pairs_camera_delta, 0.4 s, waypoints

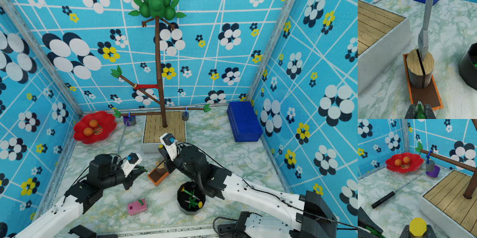R -65 118 650, -70 -32 63, 68 -55 48, 14. L -157 218 710, 72 -5 69, 56 62 -54, 9. Camera 839, -1 -65 -76

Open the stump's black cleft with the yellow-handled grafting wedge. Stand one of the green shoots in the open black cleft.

R: position x=-2 y=+4 z=+6 rotation rx=-0.7 ry=+0.5 rz=-0.8 grip=-14 | L: position x=+0 y=+0 z=+0 rotation rx=+0.1 ry=+0.0 rz=+0.0 grip=-9
